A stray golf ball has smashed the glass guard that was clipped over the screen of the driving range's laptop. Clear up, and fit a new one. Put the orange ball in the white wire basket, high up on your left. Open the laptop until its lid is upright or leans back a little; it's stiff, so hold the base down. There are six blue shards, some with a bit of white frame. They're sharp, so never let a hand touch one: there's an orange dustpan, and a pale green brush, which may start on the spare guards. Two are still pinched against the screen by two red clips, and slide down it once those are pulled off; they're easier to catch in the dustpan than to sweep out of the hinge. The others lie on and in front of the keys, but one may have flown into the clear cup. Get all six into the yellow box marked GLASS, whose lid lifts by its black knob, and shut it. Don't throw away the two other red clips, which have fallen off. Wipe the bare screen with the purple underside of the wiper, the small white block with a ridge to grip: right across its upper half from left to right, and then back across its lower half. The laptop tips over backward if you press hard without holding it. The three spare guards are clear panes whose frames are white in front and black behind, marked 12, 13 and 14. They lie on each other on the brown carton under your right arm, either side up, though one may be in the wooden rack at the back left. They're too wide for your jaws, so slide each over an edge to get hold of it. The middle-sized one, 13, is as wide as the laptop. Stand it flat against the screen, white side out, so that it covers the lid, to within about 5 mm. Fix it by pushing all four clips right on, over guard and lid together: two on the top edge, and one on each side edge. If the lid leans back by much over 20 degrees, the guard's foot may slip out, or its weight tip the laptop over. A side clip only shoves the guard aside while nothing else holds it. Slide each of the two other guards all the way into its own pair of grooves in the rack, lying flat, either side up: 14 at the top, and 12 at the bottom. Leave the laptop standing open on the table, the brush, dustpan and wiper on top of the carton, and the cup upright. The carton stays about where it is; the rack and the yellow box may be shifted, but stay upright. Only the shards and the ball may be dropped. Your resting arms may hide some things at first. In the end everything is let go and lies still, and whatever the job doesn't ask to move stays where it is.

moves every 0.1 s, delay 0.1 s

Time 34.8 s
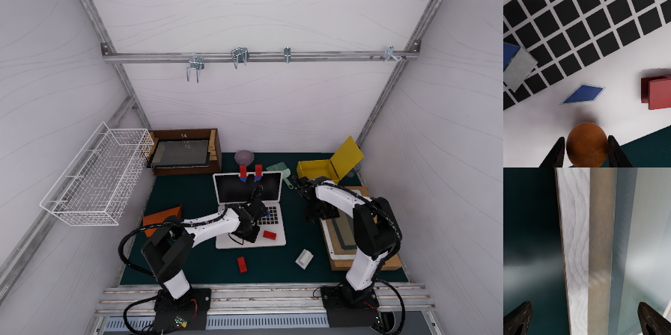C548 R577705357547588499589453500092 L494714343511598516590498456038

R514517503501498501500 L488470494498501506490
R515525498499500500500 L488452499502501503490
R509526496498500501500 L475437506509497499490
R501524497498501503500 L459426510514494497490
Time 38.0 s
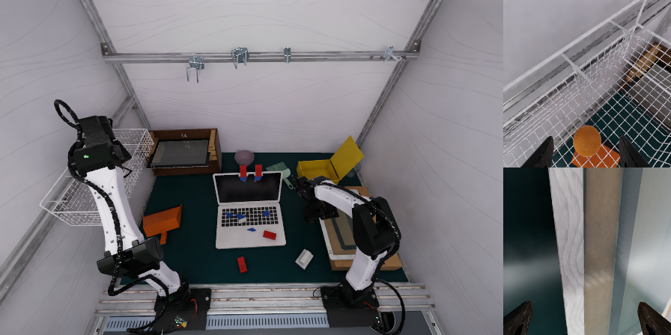C548 R576705357546589499589454500092 L379621369441560553568502573059

L499490503505500502500
L499490503505500502500
L499491502504500501500
L500493500
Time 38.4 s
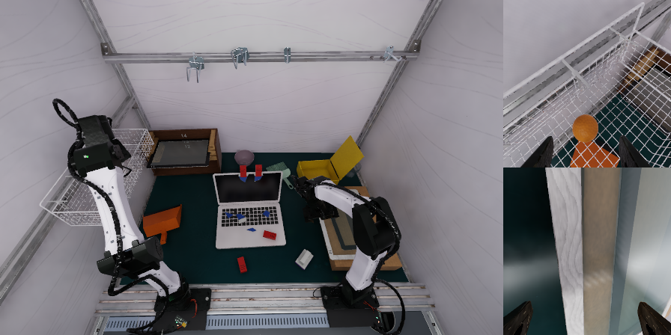C548 R576705357546589499589454500092 L379620370440558555568501573059

L501495499
L501495499
L500496499
L500498499
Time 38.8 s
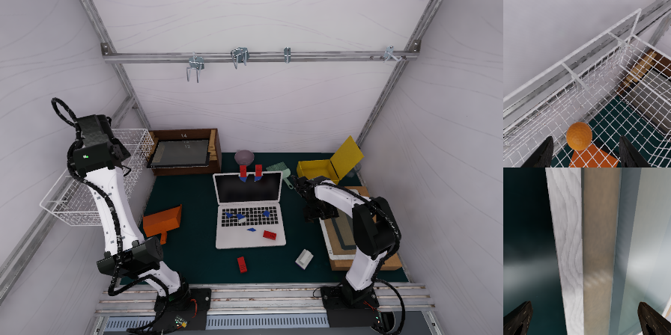C548 R576705357546589499589454500092 L379619370440557556568500573059

hold
hold
hold
R505505502501499501500 L508501493498502500500
R508510505503498501500 L515501487495503500500
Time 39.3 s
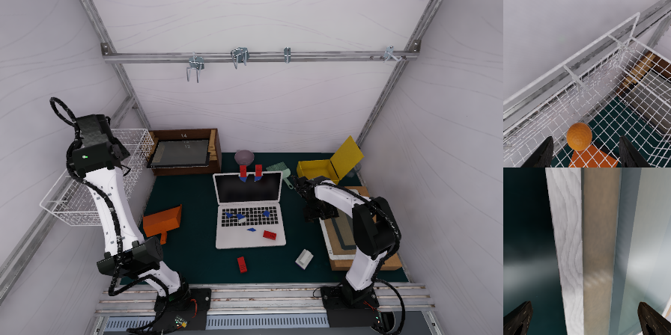C548 R576706356547588498588453500092 L379619370440557556568500573059

R509517503502498501500 L529491489498510503500
R506520504501497501500 L541481492501517506500
R499518504501498502500 L553473503504526511500
R495516504501498504500 L558469513506531514500
